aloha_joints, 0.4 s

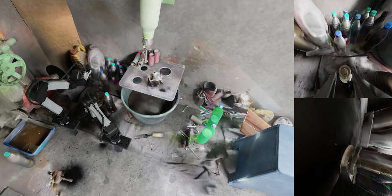R joints 61 162 64 65 25 -68, 296 168 25, 73 46 -50, 49 17 86, 0. L joints -6 78 35 5 1 4, 375 182 306, 78 -9 -62, -15 -99 -4, 36. Camera -377 -610 1354, 56 21 -80, 34 -94 -1
[-0.098, 1.366, 0.619, 0.082, 0.012, 0.064, 0.39, 1.068, 2.831, 1.111, 1.128, 0.434, -1.179, 0.00]

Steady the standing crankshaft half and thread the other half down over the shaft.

[-0.098, 1.374, 0.622, -0.013, 0.011, 0.067, 0.40, 1.094, 2.749, 1.015, 1.100, 0.463, -1.148, 0.00]
